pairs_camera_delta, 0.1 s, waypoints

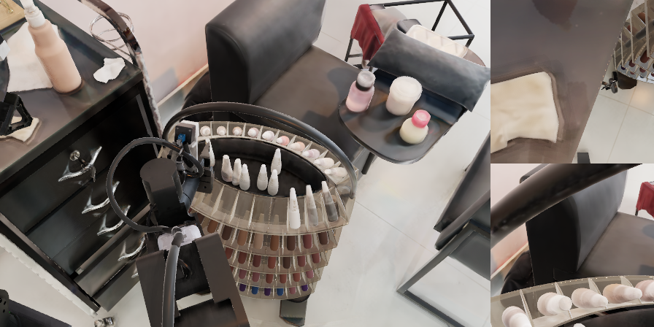R -95 -33 843, 20 -68 71, 98 17 -11, 34. L -396 -82 678, 15 12 98, 95 28 -17, 92. Camera 1522, 0 -54 -84

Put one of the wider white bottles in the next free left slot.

R: position x=+1 y=+7 z=+2 rotation rx=+0.2 ry=-0.6 rz=+0.0 grip=+1 | L: position x=+0 y=+0 z=+0
